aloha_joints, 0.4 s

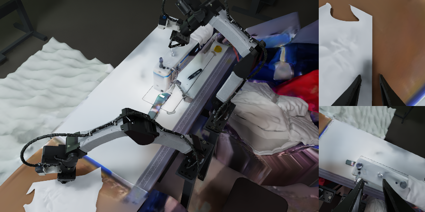R joints -8 76 102 -81 -11 -29, 290 -140 335, 57 12 -82, 38 -92 13, 42. L joints 41 138 114 -43 0 0, 419 502 27, 29 26 -92, 65 -76 -1, 40. Camera -152 687 1097, 32 -52 -79, -85 -52 0
[0.719, 2.408, 1.982, -0.750, -0.002, 0.006, 0.43, -0.135, 1.334, 1.772, -1.419, -0.195, -0.505, 0.45]

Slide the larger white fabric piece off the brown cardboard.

[0.727, 2.430, 1.963, -0.695, 0.005, 0.015, 0.43, -0.135, 1.334, 1.772, -1.419, -0.195, -0.505, 0.45]
